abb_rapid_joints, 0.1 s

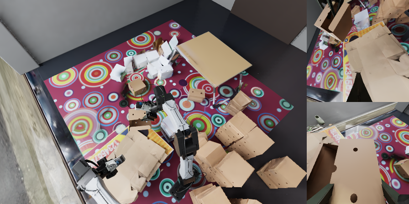R joints -27 114 101 -63 -45 -70, 433 -231 376, 48 55 -68, 76 -65 0, 67. L joints 5 100 81 -65 49 112, 347 48 367, 13 -74 -65, -91 16 -37, 0. Camera 85 36 1260, 35 -37 -86, -72 -69 0
T_ROB_R: MoveAbsJ [-27.2,113.6,101.4,-63.4,-45.0,-70.3], vmax, fine, tool0;
T_ROB_R: g_MoveTo 67.2;
T_ROB_L: MoveAbsJ [4.7,100.3,81.4,-65.4,49.0,111.8], vmax, fine, tool0;
T_ROB_L: g_MoveTo 0.0;

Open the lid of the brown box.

T_ROB_R: MoveAbsJ [-23.4,120.3,106.6,-72.8,-49.6,-84.3], vmax, fine, tool0;
T_ROB_R: g_MoveTo 65.3;
